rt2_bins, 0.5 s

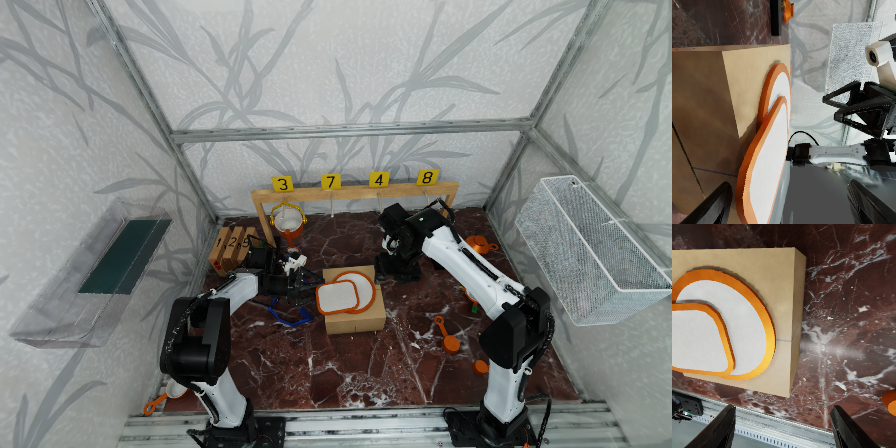R 321 -82 181, -3 23 -97, 6 -97 -23, 63. L 330 119 135, 1 -97 -23, 2 -23 97, 80. Camera -54 50 869, 65 1 -76, -2 -100 -3

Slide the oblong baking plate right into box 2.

0 128 128 128 128 128 128 76 128 128 128 128 127 128 255
